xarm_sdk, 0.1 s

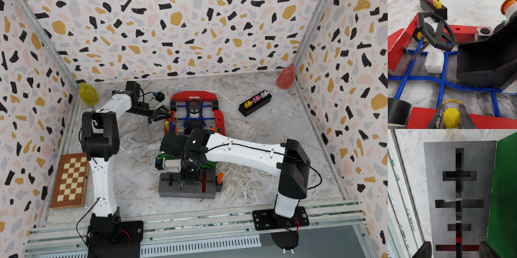R 145 27 132, 1 16 -99, 99 -13 -1, 50. L 456 87 85, -2 -90 -43, -100 1 3, 14. Camera -157 17 910, 54 -3 -84, -8 -100 -2
right.set_servo_cartesian([145.4, 26.9, 131.9, -179.6, -9.0, 82.6])
right.set_gripper_position(463)
left.set_servo_cartesian([455.5, 87.3, 85.4, 176.3, -64.7, -87.3])
left.set_gripper_position(127)

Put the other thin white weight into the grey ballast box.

right.set_servo_cartesian([140.8, -0.9, 165.1, -179.6, -8.8, 83.0])
right.set_gripper_position(465)
left.set_servo_cartesian([455.5, 88.5, 79.3, 177.3, -64.8, -88.3])
left.set_gripper_position(0)
